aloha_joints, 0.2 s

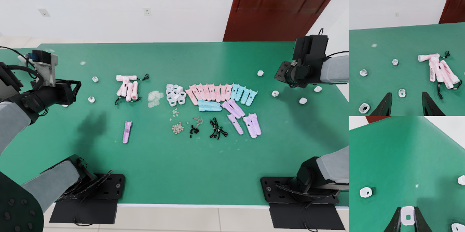R joints -3 94 45 4 22 19, 406 -391 77, 65 -41 -65, -52 -86 2, 19. L joints 36 57 26 -4 38 23, 292 398 146, 88 -11 -45, -12 -99 0, 43. Camera -68 43 522, 53 3 -85, 2 -100 -2
[0.635, 0.998, 0.459, -0.069, 0.662, 0.402, 0.46, -0.050, 1.635, 0.789, 0.075, 0.383, 0.326, 0.20]

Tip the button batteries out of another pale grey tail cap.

[0.635, 0.998, 0.459, -0.069, 0.662, 0.402, 0.47, -0.063, 1.776, 0.802, 0.273, 0.580, 0.426, 0.17]
